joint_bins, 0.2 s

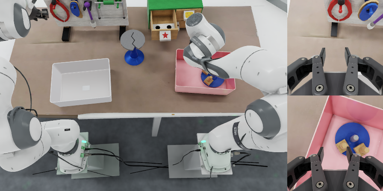R joints 21 -16 -3 -139 -27 116 109, 434 -352 141, 8 -42 -90, -97 -24 3, 52. L joints 3 -27 1 -128 -2 131 4, 527 482 343, 49 4 -87, 8 -100 0, 44. Camera -192 -12 1110, 38 1 -92, 0 -100 -1

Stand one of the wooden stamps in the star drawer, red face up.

126 127 128 126 129 127 133 127 128 128 128 128 128 128 128 127
